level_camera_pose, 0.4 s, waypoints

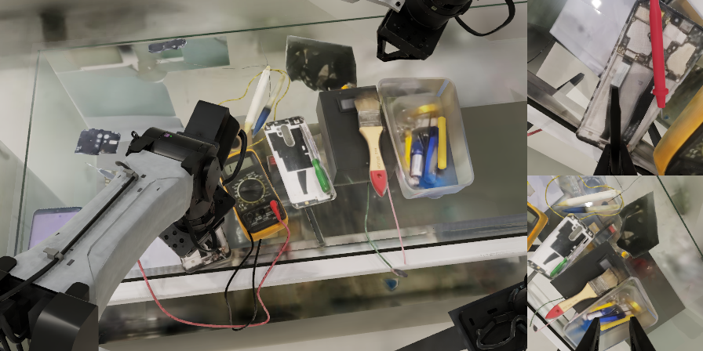R 171 527 445, -22 96 20, 48 -7 87, 28. L -98 684 233, -6 100 5, 67 0 74, 9. Camera 740, 0 90 43, 100 0 0
R543632361478596520548493587028 L476671308494600505567500574009

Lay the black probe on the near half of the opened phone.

R543632361479596519547493588028 L476676308494600504567501574003
